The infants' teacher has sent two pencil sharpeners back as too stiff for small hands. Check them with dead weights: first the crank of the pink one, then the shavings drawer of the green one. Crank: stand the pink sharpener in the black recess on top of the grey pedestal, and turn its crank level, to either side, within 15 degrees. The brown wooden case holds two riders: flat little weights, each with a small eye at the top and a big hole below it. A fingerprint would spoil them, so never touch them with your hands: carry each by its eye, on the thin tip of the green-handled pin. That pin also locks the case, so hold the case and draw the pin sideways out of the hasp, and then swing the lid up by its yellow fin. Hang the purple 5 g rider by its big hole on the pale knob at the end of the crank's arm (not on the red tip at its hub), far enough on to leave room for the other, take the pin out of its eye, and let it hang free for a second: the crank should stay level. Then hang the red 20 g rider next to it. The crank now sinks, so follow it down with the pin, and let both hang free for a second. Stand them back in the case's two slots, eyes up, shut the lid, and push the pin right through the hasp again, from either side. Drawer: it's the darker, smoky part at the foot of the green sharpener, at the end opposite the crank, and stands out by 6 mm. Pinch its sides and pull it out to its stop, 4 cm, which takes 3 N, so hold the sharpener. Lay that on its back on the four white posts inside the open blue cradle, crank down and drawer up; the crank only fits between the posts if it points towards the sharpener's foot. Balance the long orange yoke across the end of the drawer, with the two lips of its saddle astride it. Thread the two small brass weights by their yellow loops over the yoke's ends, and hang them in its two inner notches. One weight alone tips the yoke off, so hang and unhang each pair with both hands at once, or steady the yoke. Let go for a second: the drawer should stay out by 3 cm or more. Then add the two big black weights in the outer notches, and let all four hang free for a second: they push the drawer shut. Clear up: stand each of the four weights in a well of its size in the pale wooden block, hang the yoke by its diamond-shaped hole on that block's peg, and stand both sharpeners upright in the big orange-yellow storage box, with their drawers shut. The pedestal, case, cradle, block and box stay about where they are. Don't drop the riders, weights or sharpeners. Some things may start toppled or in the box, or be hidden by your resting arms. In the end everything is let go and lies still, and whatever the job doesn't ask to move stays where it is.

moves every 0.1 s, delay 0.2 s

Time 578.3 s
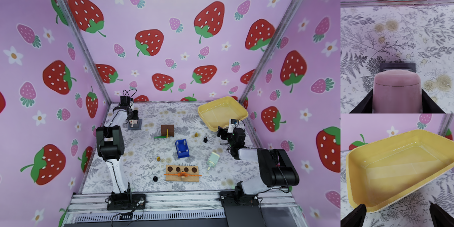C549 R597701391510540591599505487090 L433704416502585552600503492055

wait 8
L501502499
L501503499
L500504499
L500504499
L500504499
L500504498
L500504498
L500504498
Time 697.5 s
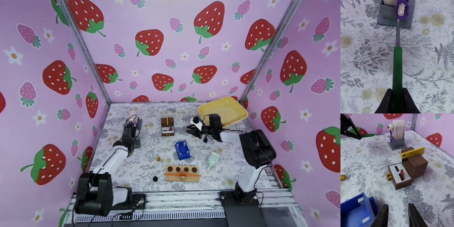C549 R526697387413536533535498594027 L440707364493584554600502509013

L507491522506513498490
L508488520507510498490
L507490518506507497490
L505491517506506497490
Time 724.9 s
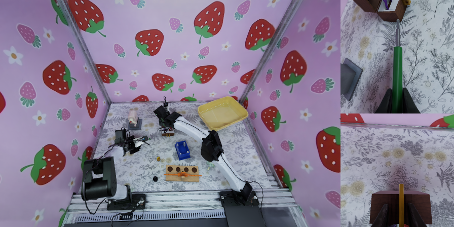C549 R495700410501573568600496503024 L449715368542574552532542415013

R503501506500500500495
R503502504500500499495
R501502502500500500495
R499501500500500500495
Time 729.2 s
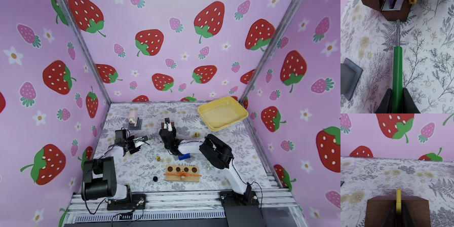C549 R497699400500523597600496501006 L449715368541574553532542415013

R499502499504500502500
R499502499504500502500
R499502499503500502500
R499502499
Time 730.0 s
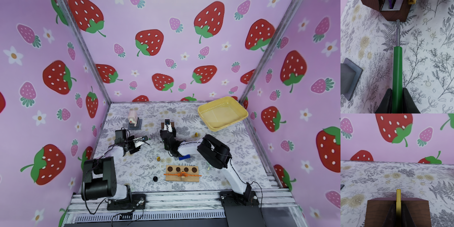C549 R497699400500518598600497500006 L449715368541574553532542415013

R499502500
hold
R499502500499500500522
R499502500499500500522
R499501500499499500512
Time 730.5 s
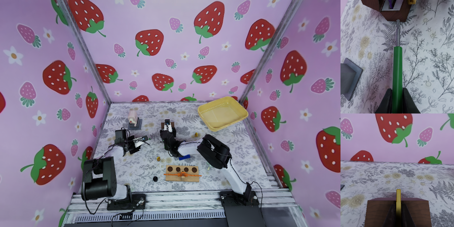C549 R497699400500518598600498500011 L449715368541574553532542415013

hold
hold
hold
R500483505500500503500
R501465511500500506500
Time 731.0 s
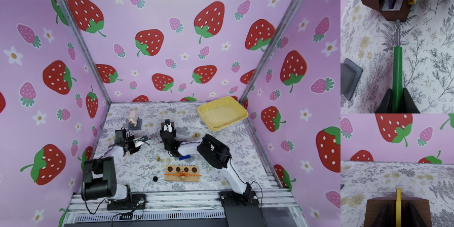C549 R497699400500518598600498500027 L449715368541574553532542415013

R503465513493501505500
R504465513488500505500
R507467512482501504500
R507475509477500503500
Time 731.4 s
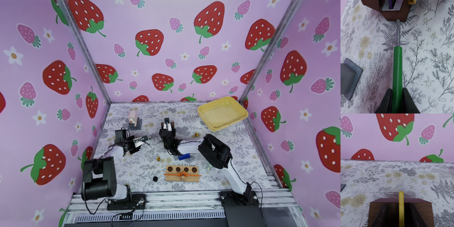C549 R496697401500523597600499501027 L449715368541574553532542415013

R507495504472499499500
R508515500468499495500
R510518497466499494500
R511519497466499494500
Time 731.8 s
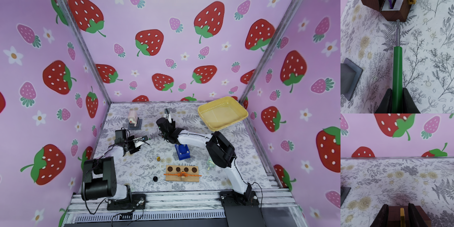C549 R495690406499541591600503500027 L449715368541574553532542415013

R510522491467498493500
R508521486469497493500
R508524482474497493500
R509527481478498492500
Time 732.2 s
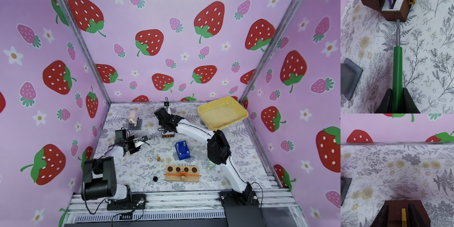C549 R494691408498564577600502501027 L449715368541574553532542415013

R512524484484499492500
R511517491490500494500
R511516492492500495495
R508511497495500497495
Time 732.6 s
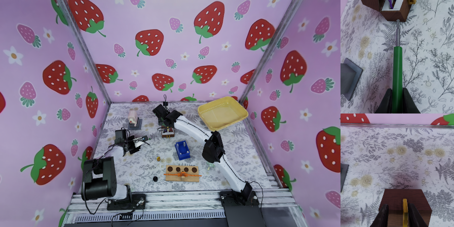C549 R494694404499576565600498504027 L449715368541574553532542415013

R506506500498500498495
R506504501499501499495
R505504502499501499495
R504502502500501499495
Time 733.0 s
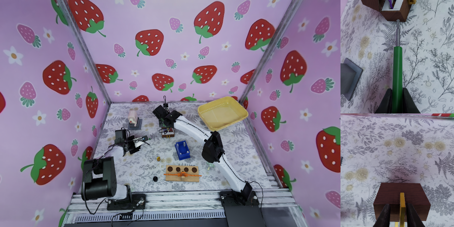C549 R495697402501579561600496504021 L449715368541574553532542415013

R502499502500500500495
R500499501500500500495
R500499500500500500495
R499499500500500500495
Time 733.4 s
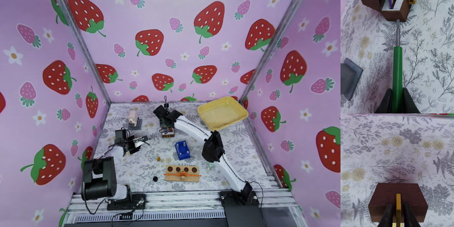C549 R497698402502579561600495504014 L449715368541574553532542415013

R499499501501500500495
R499499501501500501495
R499499501501500500495
R500499501501500500495
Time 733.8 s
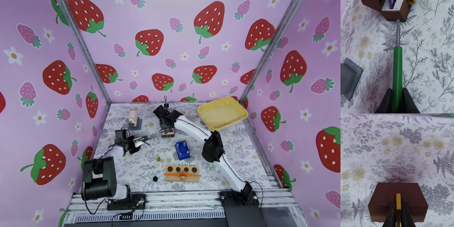C549 R497698402502580560600495504006 L449715368541574553532542415013

R499498500501500500495
R500499501501500500509
R500499501
hold
hold
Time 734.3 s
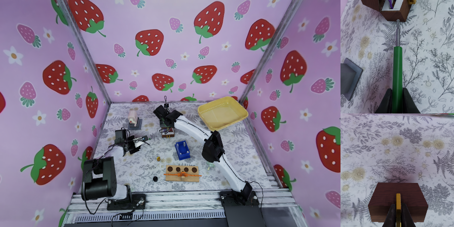C549 R497698402502580560600495504006 L449715368541574553532542415013

R496492494503499501500
R492485487505498502500
R494487485508498502500
R495487483511498502500
R496488481513498502500
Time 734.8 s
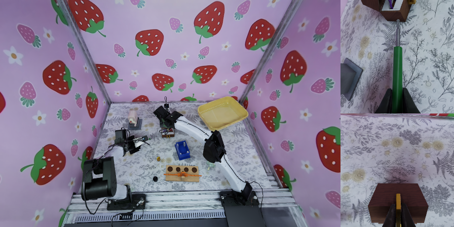C549 R497698402502578563600495503006 L449715368541574553532542415013

R496489482515498502500
R496489483517498502500
R496489484517498502500
R497489485518498502500
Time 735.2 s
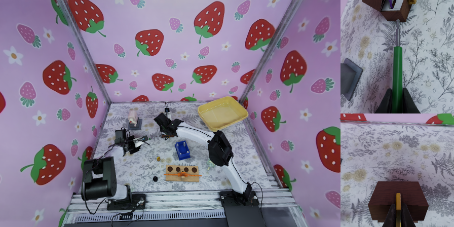C549 R497699398501568573600496502006 L449715368541574553532542415013

R497488486518499502500
R497489486518499502500
R497488488518499502500
R497493488518499501500
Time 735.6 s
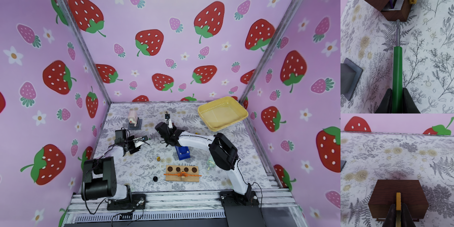C549 R497700393499555584600497503006 L449715368541574553532542415013

R498497488518499500500
R500500492517500500500
R502503497515501499500
R500498501512502500500
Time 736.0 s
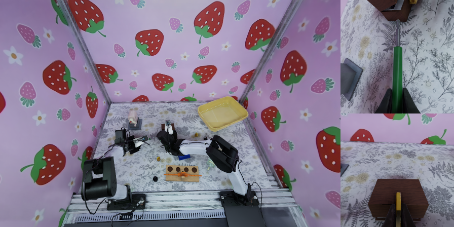C549 R498702390498540592600498503006 L449715368541574553532542415013

R498494505510502500500
R497493505507501500500
R497493504505501500500
R498493503503501500500
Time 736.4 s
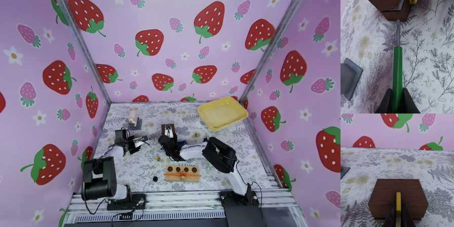C549 R498703389498530595600498503006 L449715368541574553532542415013

R498493503
R498493503
R498493502
R498493502
R498493502
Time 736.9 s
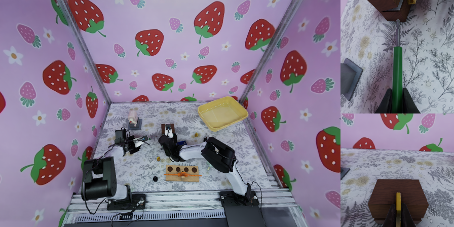C549 R498703389498529596600497502006 L449715368541574553532542415013

R499493503
R499493503
R499494502
R499494501
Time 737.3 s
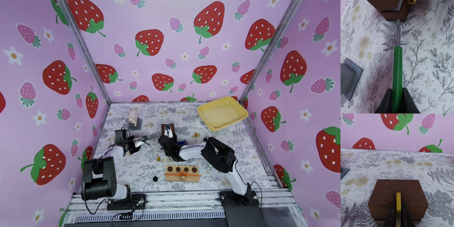C549 R497703389499528596600496502006 L449715368541574553532542415013

R499495501
R500495501
R500496501
R500496500
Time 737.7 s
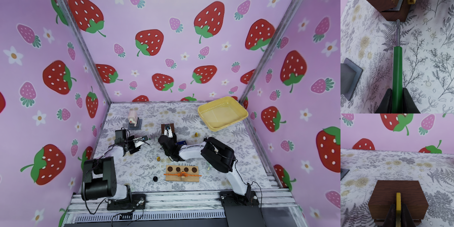C549 R497702389499528596600496502006 L449715368541574553532542415013

R499497500
R499497500
R500497500
R500497500
R500497500
R500498500
R499497500
R500498500
R500498500
R500498500
R499498500
R499498500
R499498500501499501522
R499498500501499501522
R499501499499498500513
R500506498498498497500
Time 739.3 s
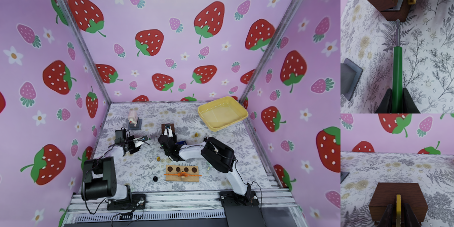C549 R497700390500526597600499500021 L449715368541574553532542415013

R500508497497498496500
R500509497497498496500
R500509498497498497500
R500508498497498497500
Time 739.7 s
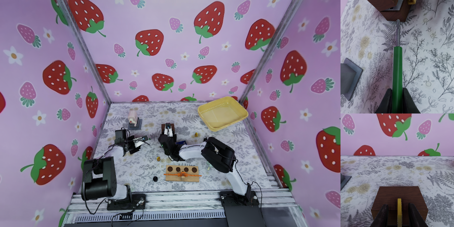C549 R497699390500524597600500500028 L449715368541574553532542415013

R500507498498498498500
R500505498
R501503499
R501503499
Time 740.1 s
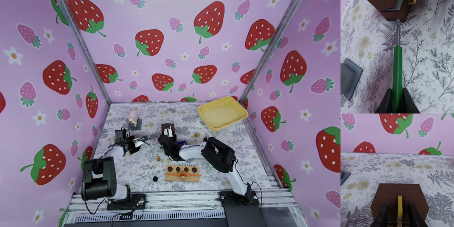C549 R497700390499526596600498502028 L449715368541574553532542415013

R502502500
hold
hold
hold
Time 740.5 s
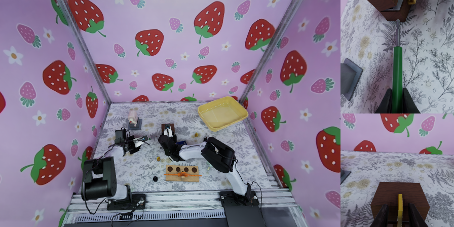C549 R497701390498527596600497502028 L449715368541574553532542415013

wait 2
R500487498501501502500
R500476496502501504500
R501475490501499503500
R503480486499497502500
